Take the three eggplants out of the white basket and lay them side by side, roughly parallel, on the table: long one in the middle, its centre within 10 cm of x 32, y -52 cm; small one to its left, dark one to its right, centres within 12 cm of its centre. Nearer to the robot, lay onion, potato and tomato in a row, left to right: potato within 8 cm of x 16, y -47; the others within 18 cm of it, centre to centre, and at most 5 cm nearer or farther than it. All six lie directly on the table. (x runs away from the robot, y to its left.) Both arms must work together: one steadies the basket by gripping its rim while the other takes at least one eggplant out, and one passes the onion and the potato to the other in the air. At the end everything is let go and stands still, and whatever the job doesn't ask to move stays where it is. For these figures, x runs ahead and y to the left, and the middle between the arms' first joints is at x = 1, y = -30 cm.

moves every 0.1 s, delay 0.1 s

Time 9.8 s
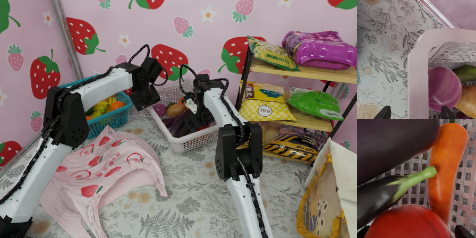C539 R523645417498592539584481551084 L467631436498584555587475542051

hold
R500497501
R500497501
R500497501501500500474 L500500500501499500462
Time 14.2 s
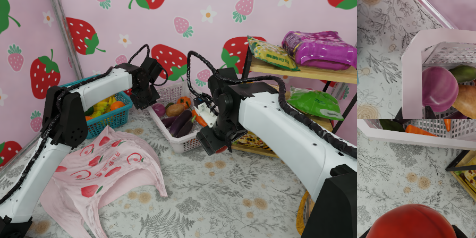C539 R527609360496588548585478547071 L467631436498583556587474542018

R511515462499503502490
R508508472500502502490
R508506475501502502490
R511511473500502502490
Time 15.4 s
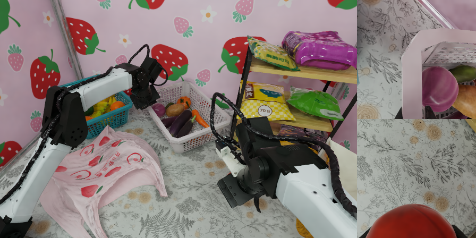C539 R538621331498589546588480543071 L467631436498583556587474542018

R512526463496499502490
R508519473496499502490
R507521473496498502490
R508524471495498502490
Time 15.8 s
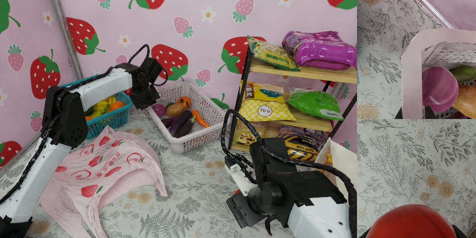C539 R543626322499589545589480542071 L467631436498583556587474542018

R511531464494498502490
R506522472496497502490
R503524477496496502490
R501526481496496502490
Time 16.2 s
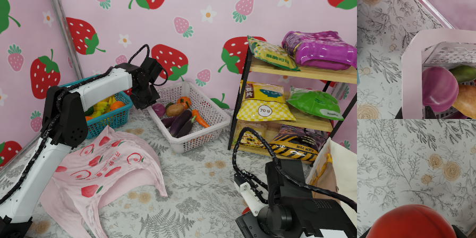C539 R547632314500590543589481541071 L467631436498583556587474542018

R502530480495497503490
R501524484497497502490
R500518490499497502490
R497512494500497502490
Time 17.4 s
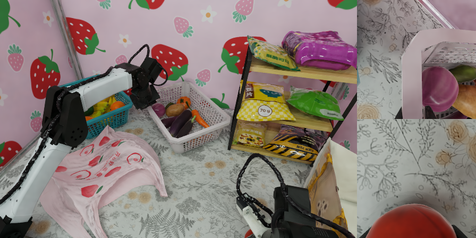C539 R550646307499592539589483543071 L467631436498583556587474542018

R496505499
R496504499
R496505499
R496505498
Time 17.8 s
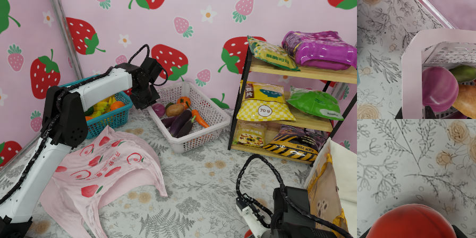C539 R550647308499592540589483543071 L467631436498583556587474542018

R496504498
R497503499
R498501500
hold
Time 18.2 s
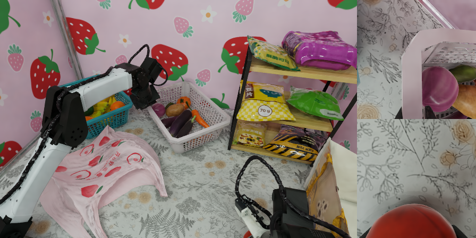C539 R549648307498592539588483544071 L467631436498583556587474542018

hold
hold
hold
R499501498499501501514
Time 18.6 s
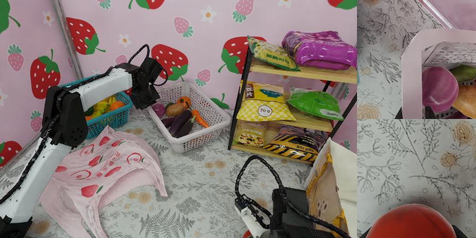C539 R549648308497592539588484544071 L467631436498583556587474542018

R499501499499500501513
R500501499499500501510
R500500499
hold
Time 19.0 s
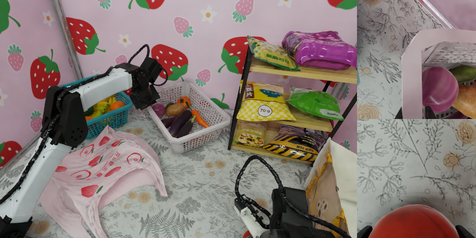C539 R549648307496592538589486544083 L467631436498583556587474542018

hold
R500488498 L501500501
R499478496 L502500502
R497463499501501499500 L502500503500501500500
R495452504502503500500 L503500505
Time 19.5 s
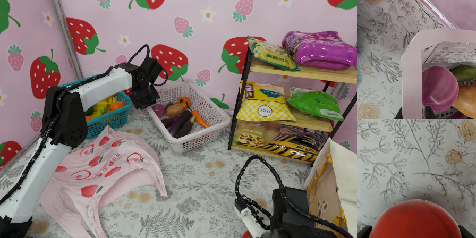C539 R548646306496592538589486544083 L467631435497584555587475543018

R494451504501505500500 L506500509
R492458510500510501500 L507500511503502498500
R491465516499513501500 L508500511504502498500
R490469524499516502500 L508500511504502498500
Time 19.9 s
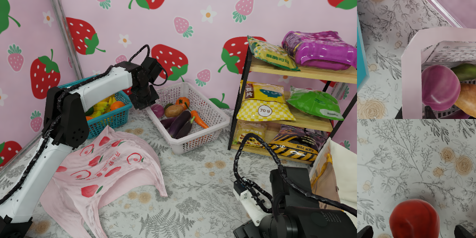C539 R544631310494591541589486543083 L466631434496585553587477543018

R496475521500516501500 L508500511504502498500
R497473526503517500500 L507500511504502498500
R495471530504517500500 L508500511504502498500
R491466537505517501500 L507500511504501498500
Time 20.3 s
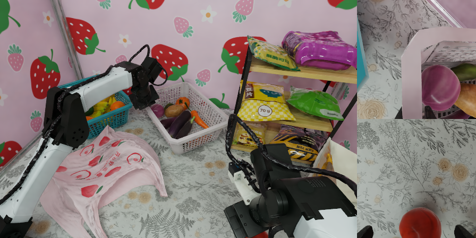C539 R540625316496592539593490534083 L466631434496585553587477543018

R494471531505515501500 L507500510504501498500
R495472532506515501500 L505500508503500498500
R493472534506515501500 L504500506503499498500
R489466541507515501500 L503500505502499498500
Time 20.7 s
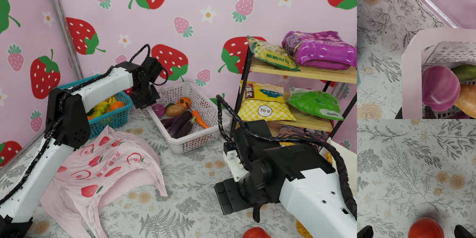C539 R536619324498593538597493524083 L467631436497584554588477541018

R492472534506513500500 L502500504
R493474533506513500500 L502500503
R492474534506513500500 L501500502
R489471540506514501500
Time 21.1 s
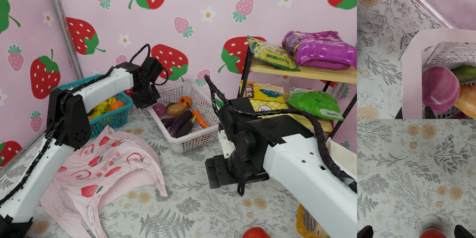C539 R531613334500592540599494513083 L468631437498583555588476540018

R492476533505512500500
R493477532505512500500
R492478533504512500500
R489475540504513500500
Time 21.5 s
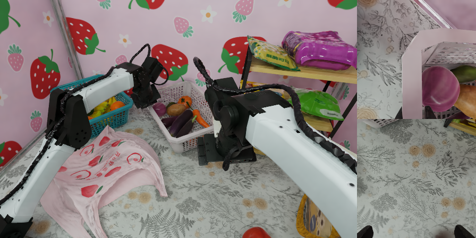C539 R527608345502591541600497504083 L468631437498583556588475541018

R492480532504511499500
R492482531504511499500
R492483532504511499500
R489481541504512500500
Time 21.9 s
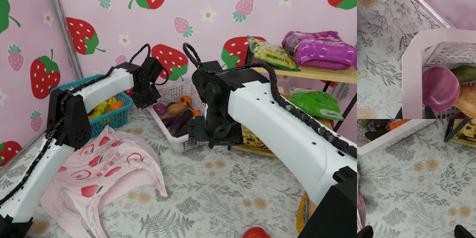C539 R522603355503591542600498495083 L468631437498583556588475541018

R493485533504510499500
R493489531503510499500
R492490532503510499500
R489489541504511499500
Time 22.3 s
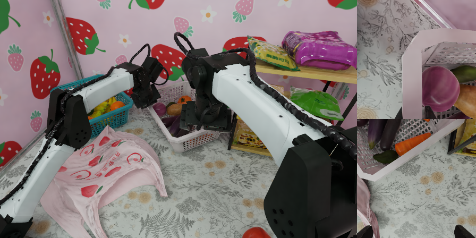C539 R517601367505591542599501487083 L468631437498583556588475541018

R492493533503509498500
R494499531502509498500
R494502531502509498500
R491503539503510499500
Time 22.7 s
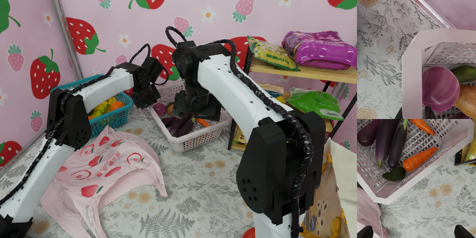C539 R513601378506590542598502480083 L468631437498583556588475541018

R494503530503508498500
R496510527502508498500
R497514525502509498500
R495517533503510498500
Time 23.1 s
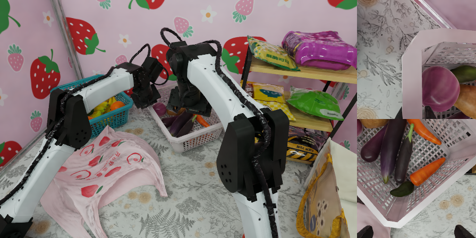C539 R509606388508591542596504473083 L468631437498583556587475541018

R497515526503508498500
R500521520502508497500
R503520514501507497500
R502519517503507497500
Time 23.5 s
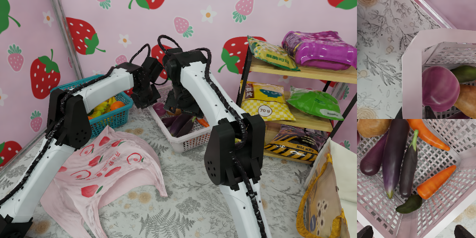C539 R507613396509591541594505467083 L468631437498583556587475541018

R501519519504506498500
R502515519504506498500
R502506516505505498500
R503504514505505498500
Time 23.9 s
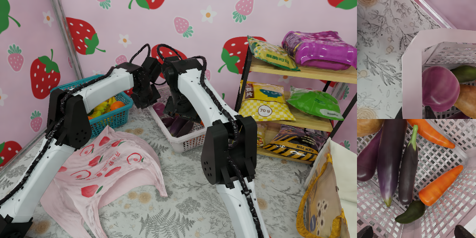C539 R506621399510591539593505464083 L468631437498583556587475541018

R504504510504504497500
R505503510505504497500
R505505511504504497500
R505507510504504497500
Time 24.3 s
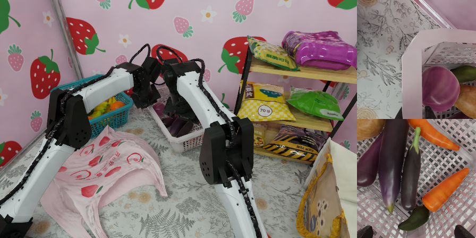C539 R505623401511591539592505462083 L468631437498583556587474541018

R504502512505504497500
R503502511505504497500
R504500510505503497500
R505498509505503497500
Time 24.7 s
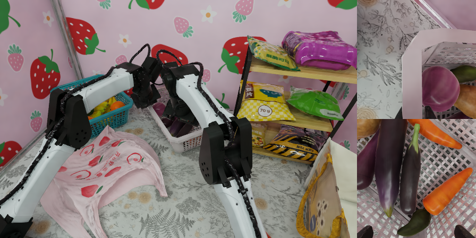C539 R505626402511591539592505461083 L468631437498583556587474541018

R505497508504503497500
R505496507504502497500
R505495507504502497500
R505495506504502497500
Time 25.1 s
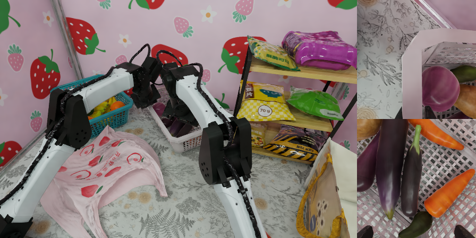C539 R505626402511591540592506461083 L468631437498583556587474541018

R504496505503502497500
R503496504503501498500
R502497503
hold
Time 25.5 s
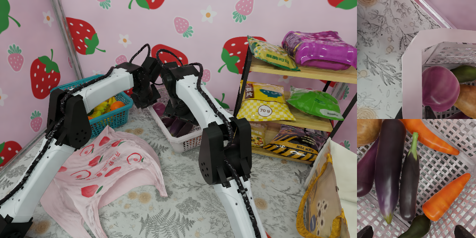C539 R506626404514590542591505460083 L468631437498583556587474541018

hold
hold
hold
R500498499
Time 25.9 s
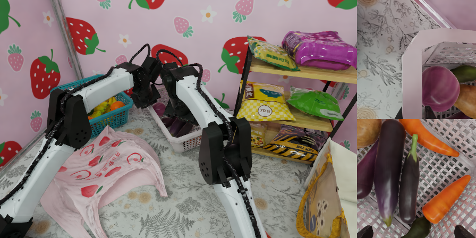C539 R506626404515589542591504459083 L468631437498583556587474541018

R499496499
R499495500
R499495500
R500494500
R500501504501501502460
